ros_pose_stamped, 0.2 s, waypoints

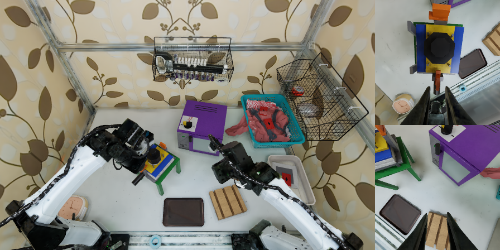R 241 -150 195, 53 34 -78, 54 -84 0, 32. L 229 150 234, 21 -15 -97, -55 -83 1, 25. Camera -123 -40 907, 63 1 -78, 0 -100 -1
right_pose: {position: {x: 0.2410, y: -0.1495, z: 0.1951}, orientation: {x: -0.905, y: -0.266, z: -0.320, w: 0.095}}
right_gripper: {position: 0.0324}
left_pose: {position: {x: 0.2289, y: 0.1497, z: 0.2341}, orientation: {x: 0.950, y: -0.284, z: 0.123, w: 0.044}}
left_gripper: {position: 0.0253}

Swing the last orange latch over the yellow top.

right_pose: {position: {x: 0.2410, y: -0.1495, z: 0.1950}, orientation: {x: -0.905, y: -0.266, z: -0.319, w: 0.095}}
right_gripper: {position: 0.0327}
left_pose: {position: {x: 0.2546, y: 0.1300, z: 0.2566}, orientation: {x: 0.857, y: -0.496, z: 0.142, w: 0.009}}
left_gripper: {position: 0.0261}
